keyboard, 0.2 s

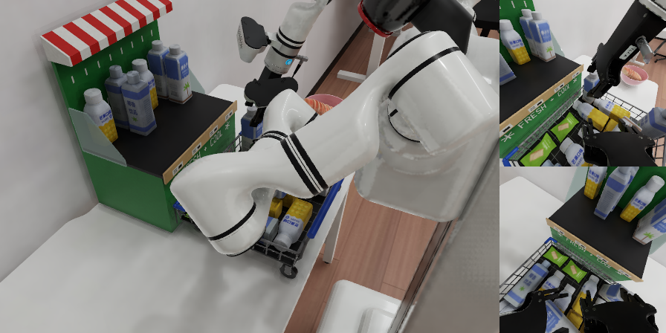R 9 526 810, -35 93 14, -15 -21 97, 61. L 48 568 730, -9 69 71, 99 -4 17, 55. Camera 783, 0 65 76, 100 0 0

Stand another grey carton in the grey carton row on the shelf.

R> d10 f5 s11 q2 l5 L> d27 f5 w1 e6 x1
